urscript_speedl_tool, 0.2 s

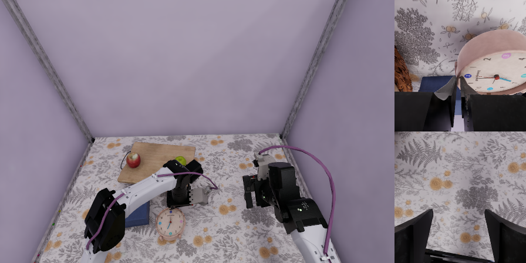R 199 650 341, -15 68 71, 98 0 20, 76. L -115 800 359, -2 100 -2, 7 -2 -100, 5. Camera 885, -1 71 71, 100 1 0

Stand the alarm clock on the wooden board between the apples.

speedl(in_tool([0.000, 0.000, 0.000, 0.00, 0.00, 0.00]), a=5) # right
rq_move(21) # right
speedl(in_tool([-0.001, 0.001, -0.004, 0.00, 0.00, 0.00]), a=5) # left
rq_move(255) # left
